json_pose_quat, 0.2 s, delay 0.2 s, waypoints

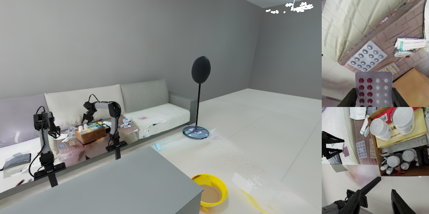R 278 -73 228, 31 49 -82, -10 -84 -54, 46. L 381 178 116, -3 -20 -98, 77 -63 10, 52. Camera -1318 182 898, 74 -58 -33, -62 -79 0
{"right": {"position": [0.278, -0.073, 0.228], "rotation": [0.271, -0.948, 0.093, -0.135], "gripper": 0.046}, "left": {"position": [0.381, 0.178, 0.116], "rotation": [0.083, 0.902, 0.420, -0.056], "gripper": 0.052}}

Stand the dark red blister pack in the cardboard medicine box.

{"right": {"position": [0.284, -0.019, 0.216], "rotation": [0.302, -0.939, 0.100, -0.133], "gripper": 0.040}, "left": {"position": [0.340, 0.141, 0.148], "rotation": [0.107, 0.838, 0.525, -0.103], "gripper": 0.048}}
